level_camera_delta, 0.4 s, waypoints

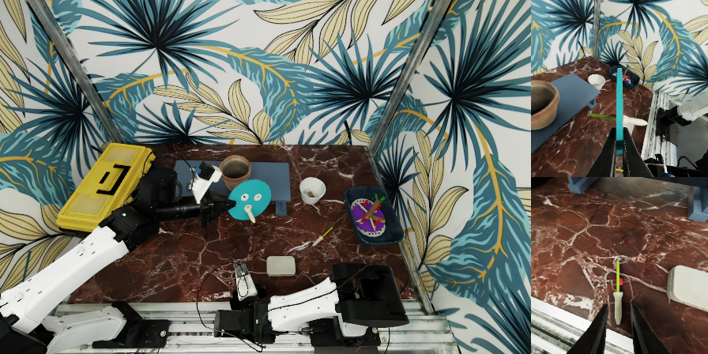R -47 828 230, -24 67 70, 94 0 33, 30. L -79 573 369, 88 33 34, 44 -30 -85, 6. Camera 882, 2 78 62, 100 -2 0

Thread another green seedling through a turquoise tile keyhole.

R501541495500499500501 L500500500500500500494
